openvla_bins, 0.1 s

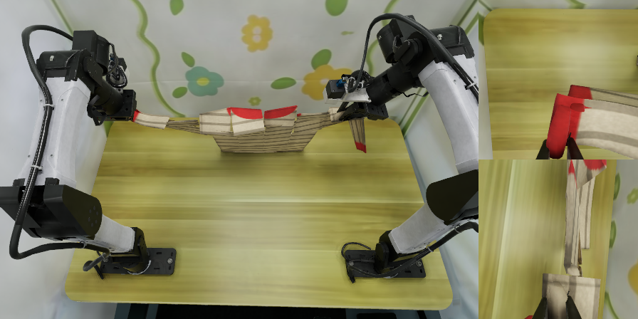R 248 -107 702, -45 34 82, -8 -94 34, 12. L -283 -108 744, 5 19 98, 100 0 -5, 12. Camera 837, -2 -51 -86

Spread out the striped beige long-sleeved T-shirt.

128 128 128 128 128 128 0 128 128 128 128 128 128 0
